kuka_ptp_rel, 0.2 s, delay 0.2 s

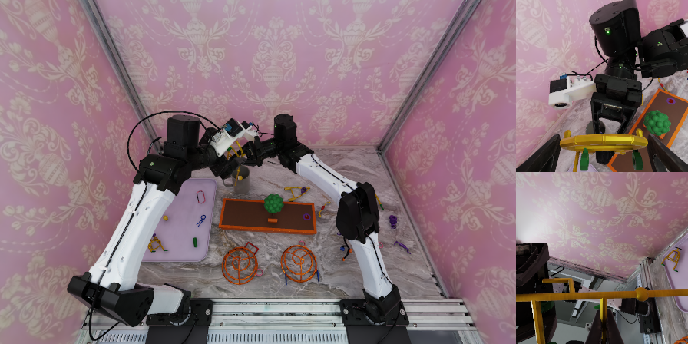R joints 34 131 121 8 -81 69, 366 133 338, -40 92 -1, 29 11 -95, 5. L joints -17 79 95 -47 22 33, 346 128 403, 66 -59 -47, -75 -58 -32, 80. Camera -120 58 882, 63 0 -78, 0 -100 0

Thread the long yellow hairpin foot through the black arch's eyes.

R: GRIP(0.0)
L: PTP_REL {A1 0.08, A2 -0.12, A3 -0.21, A4 0.02, A5 0.06, A6 0.04}
L: GRIP(79.3)
